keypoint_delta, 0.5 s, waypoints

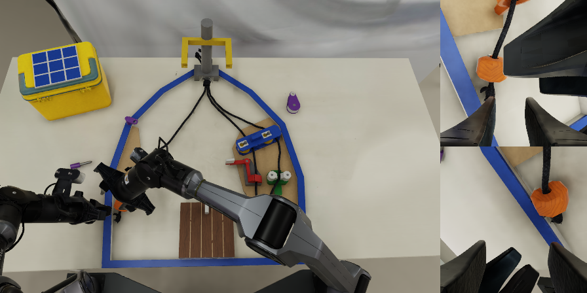R -227 745 204, -57 82 -6, 71 46 -53, 50. L -255 756 176, 51 84 18, 85 -46 -25, 23. Camera 857, 4 90 42, 100 -5 0

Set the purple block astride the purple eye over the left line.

R503496501497499502504502497 L500499505504498504496502506
